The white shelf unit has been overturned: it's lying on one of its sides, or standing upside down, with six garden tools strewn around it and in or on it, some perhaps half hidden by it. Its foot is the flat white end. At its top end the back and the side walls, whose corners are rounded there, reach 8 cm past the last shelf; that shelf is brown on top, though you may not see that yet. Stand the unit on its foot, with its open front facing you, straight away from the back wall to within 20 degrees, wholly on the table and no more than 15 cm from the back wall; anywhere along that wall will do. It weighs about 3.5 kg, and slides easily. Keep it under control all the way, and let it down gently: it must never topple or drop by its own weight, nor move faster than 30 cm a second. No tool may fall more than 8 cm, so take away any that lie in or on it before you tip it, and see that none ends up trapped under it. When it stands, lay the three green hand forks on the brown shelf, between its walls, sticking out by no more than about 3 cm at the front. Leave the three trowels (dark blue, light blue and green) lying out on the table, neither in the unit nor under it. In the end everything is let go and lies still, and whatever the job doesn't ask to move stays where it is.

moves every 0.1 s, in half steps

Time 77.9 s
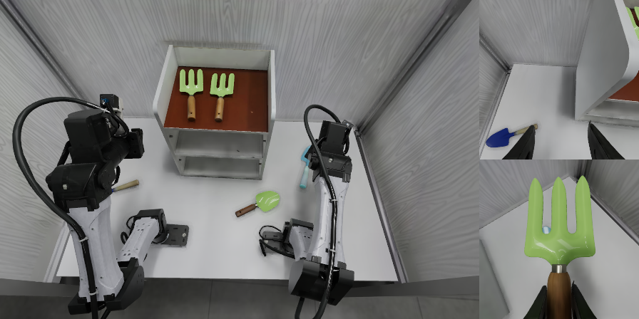C561 R570670354534574559583506444021 L430636346496558581600500505049

R445378521511480496490
R445380519510482495490
R445384519510480495490
R445384519511480496490
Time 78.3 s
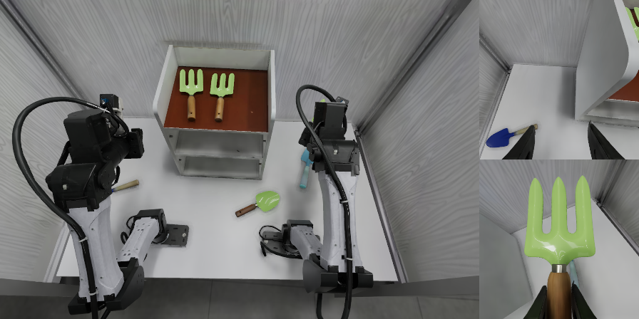C561 R559648357525568569590509458021 L430636346496558581600500505049

R445384519511480496490
R438388521511480496490
R435390524512480495490
R428398526512482495490
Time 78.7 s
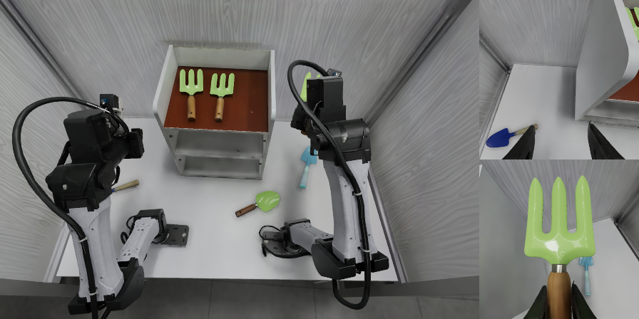C561 R546628360513562577596511475021 L430636346496558581600500505049

R426402529514482493490
R427428530511488493490
R433452532508492494490
R436472532504494493490
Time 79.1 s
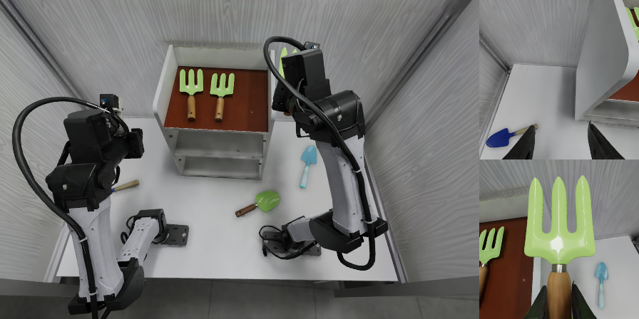C561 R531616365503558581599511489021 L430636346496558581600500505049

R462480520504500495490
R461498522500504494490
R450514525496504492490
R433524535495502490490
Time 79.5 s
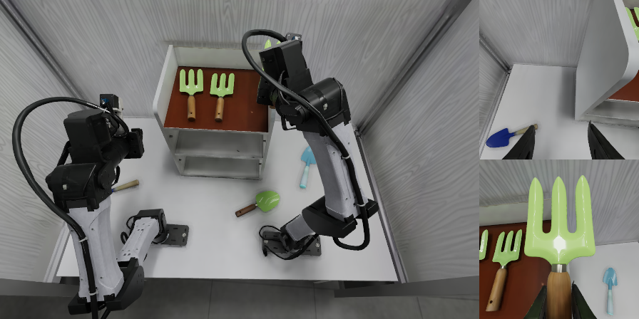C561 R521614368500557582599510493021 L430636346496558581600500505049

R455524528494504492490
R465534526491510489490
R466544524489512491490
R454558532487514491490
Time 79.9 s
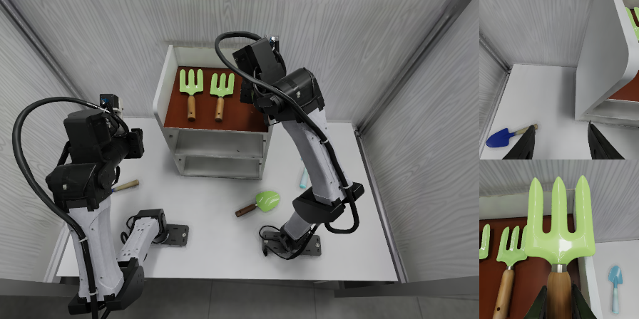C561 R513619372502561579599507492021 L430636346496558581600500505049

R468550528488512490490
R476558525487514491490
R486554520488514492490
R489560517488516492490
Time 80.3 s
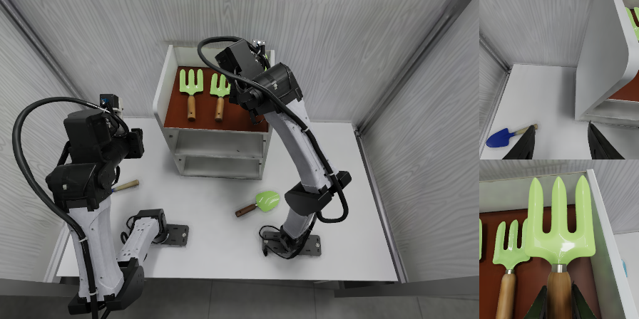C561 R508626375506566575599505487021 L430636346496558581600500505049

R491558516488512490490
R493560515489510488490
R495554512493508489490
R498552509493506489490
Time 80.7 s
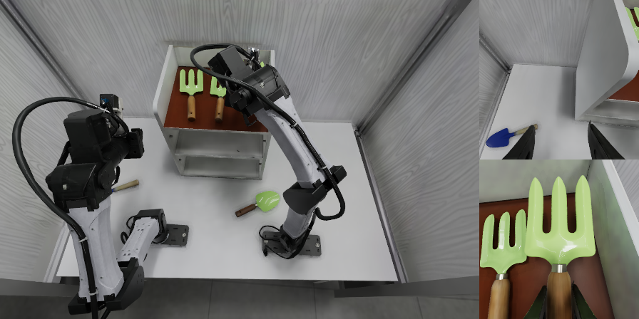C561 R506634378510570571599502484021 L430636346496558581600500505049

R503540503495506490490
R507526498498504493490
R508520496501504496490
R510520495502504494490
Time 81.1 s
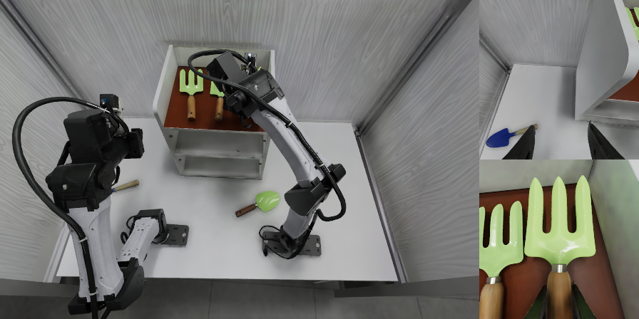C561 R506639378511571570599501483021 L430636346496558581600500505049

R511522493501504493490
R511524496501504493490
R510518498501504493490
R511512496501504493490
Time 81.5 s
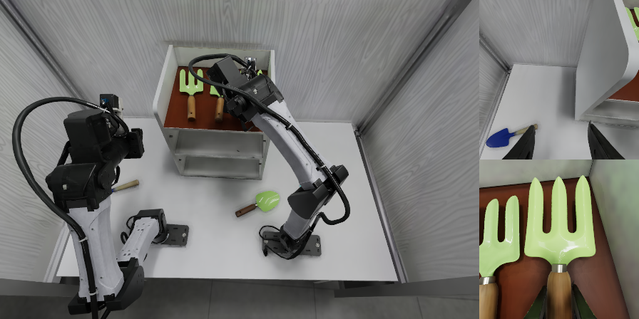C561 R506641378511571570599501483021 L430636346496558581600500505049

R511508496501504493490
R511506496501504493490
R511506496501504493490
R510506498501504493490
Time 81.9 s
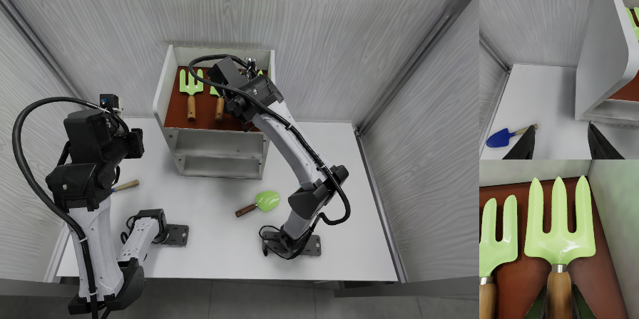C561 R506641378512571570598501482021 L430636346496558581600500505049

R508506496
R505504497
R504502498
hold
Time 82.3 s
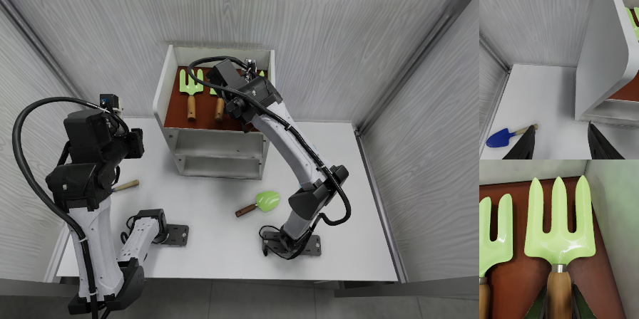C561 R507642378514570570598499481021 L430636346496558581600500505049

hold
R500502497499498502524
R498500499499498502524
R498500499499498502519
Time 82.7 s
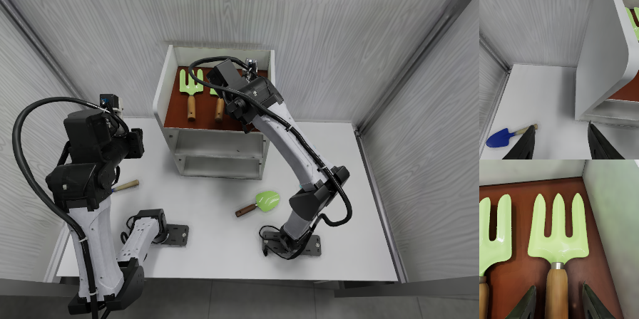C561 R507642377514570570598499481043 L430636346496558581600500505049

R497502500
R496504502
R496504502
R496504502
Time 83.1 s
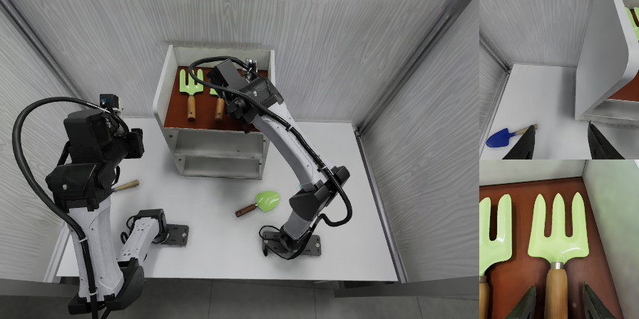C561 R507642377514570570598499481043 L430636346496558581600500505049

R499504502
R495496490
R494488479
R495482472
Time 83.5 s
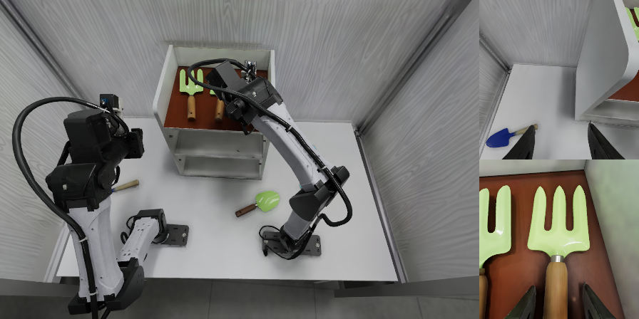C561 R507642375514572568598497483043 L430636346496558581600500505049

R492472475
R496472486506504502500
R500476494507504504500
R500480503507506501500
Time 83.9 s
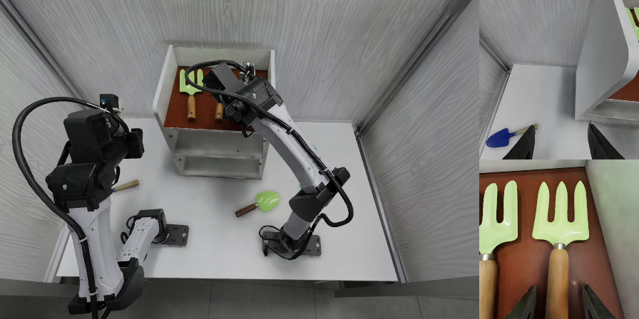C561 R506641372513572568599498483043 L430636346496558581600500505049

R500486503507504501500
R500486503506504500500
R500488503
R499488504
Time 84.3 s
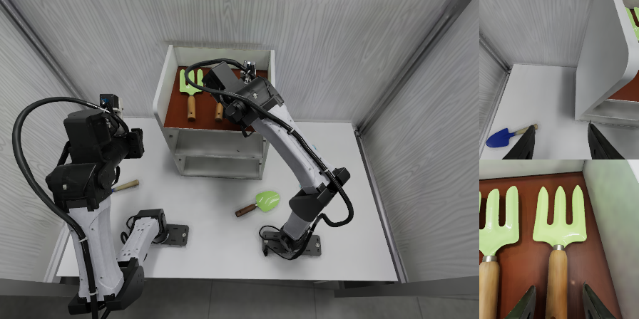C561 R506639372513571570598499482043 L430636346496558582600500505049

R499496504
R499504504
R499504502
hold
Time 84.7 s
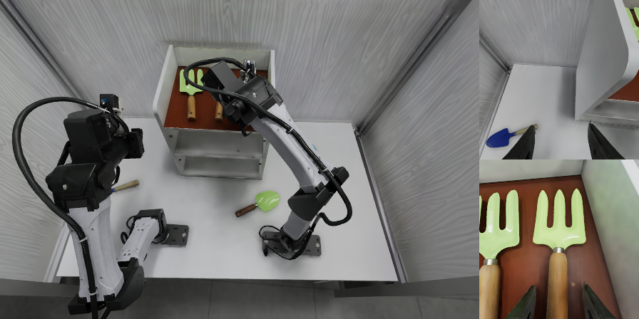C561 R506639373515570570598498481043 L430636346496558582600500505049

hold
hold
hold
R498494480511500499500
R498486459523500498500
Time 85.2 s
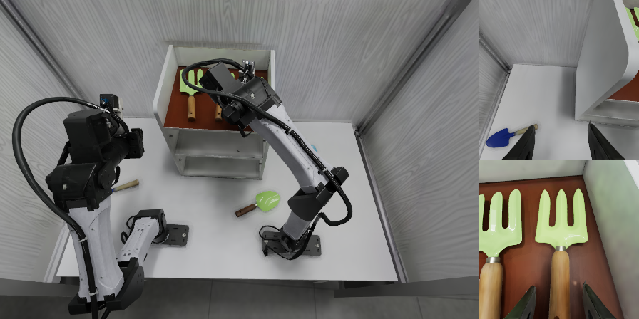C561 R505639371514568572598498483043 L430636346496558582600500505049

R503480437534500494500
R516470435538504496500
R520474454532508496500
R520480467529510496500
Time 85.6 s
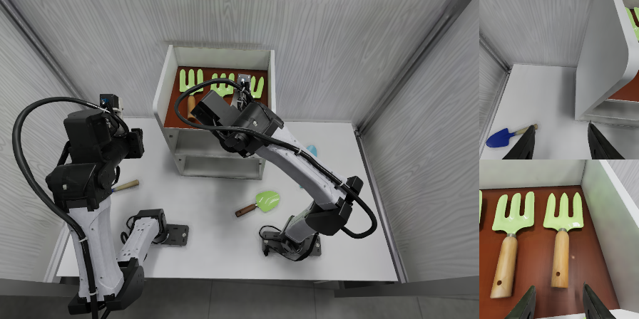C561 R503635361513556582599498485043 L430636346496558582600500505049

R516488472527510496500
R513490469524508497500
R518488473523508498500
R520492480518506497500
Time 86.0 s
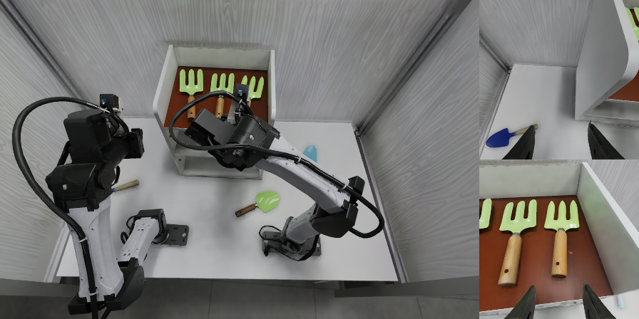C561 R503633356515546587599499484043 L430636346496558582600500505049

R517494483515506497500
R517496483513506498500
R514498483513504498500
R514498483513504498500
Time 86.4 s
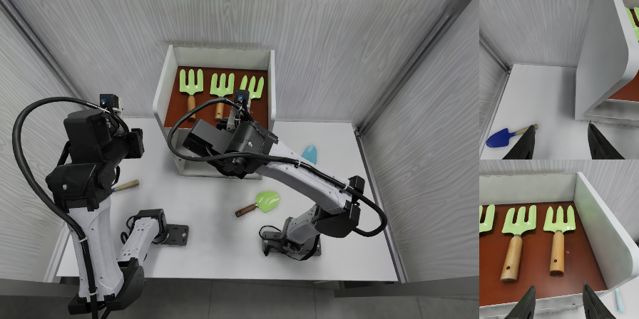C561 R503632354516541590599498483043 L430636346496558582600500505049

R514500483513504498500
R513500490508504499500
R514502496506504500500
R514504499
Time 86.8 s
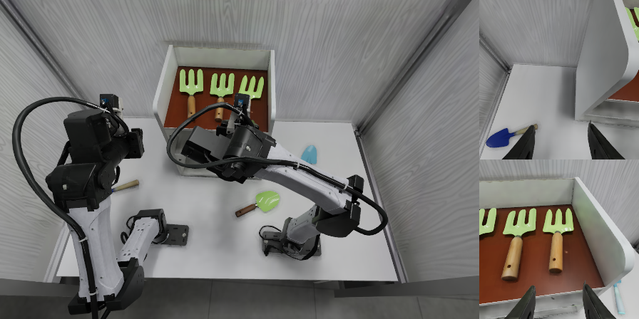C561 R503631352517537591598499482043 L430636346496558582600500505049

R513506498
R513506498
R511506496
R510504498
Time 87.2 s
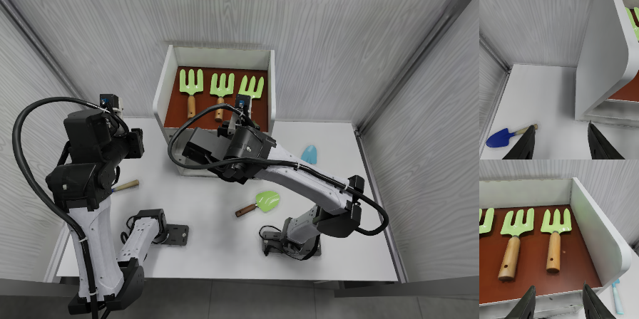C561 R504631352518537591598498482043 L430636346496558582600500505049

R506502500
hold
hold
hold
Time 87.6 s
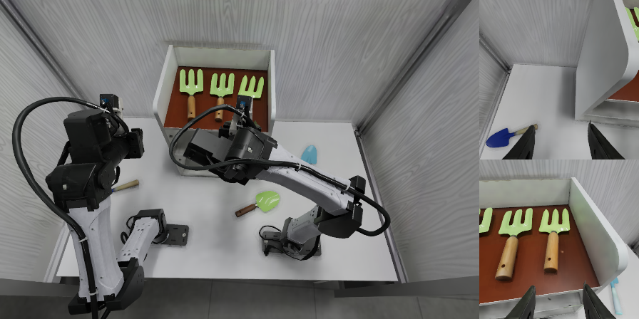C561 R505631352518536591598498481043 L430636346496558582600500505049

hold
hold
hold
hold
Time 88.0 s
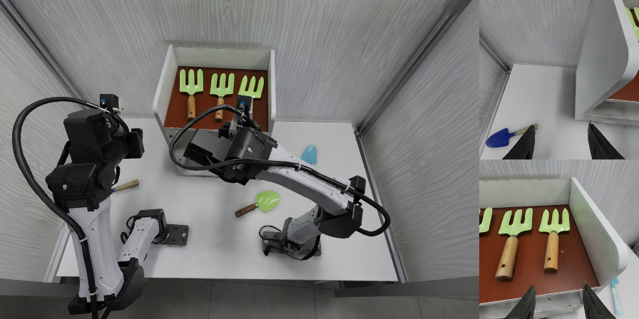C561 R505631352518536591598498481043 L430636346496558582600500505049

hold
hold
hold
hold
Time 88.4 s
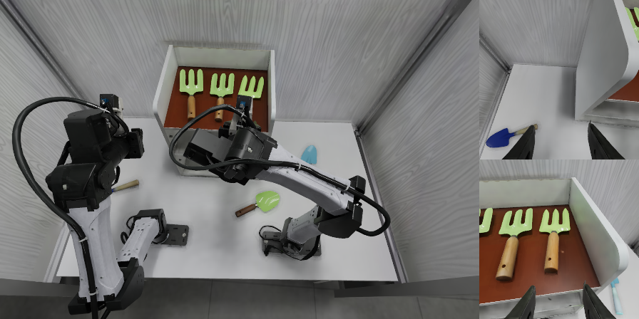C561 R505631352518536591598498481043 L430636346496558582600500505049

hold
hold
hold
hold
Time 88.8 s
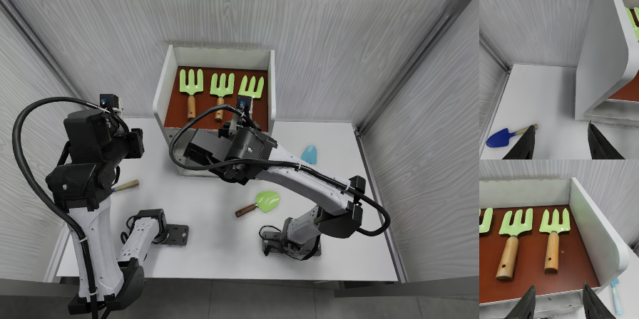C561 R505631352518536591598498482043 L430636346496558582600500505049

done
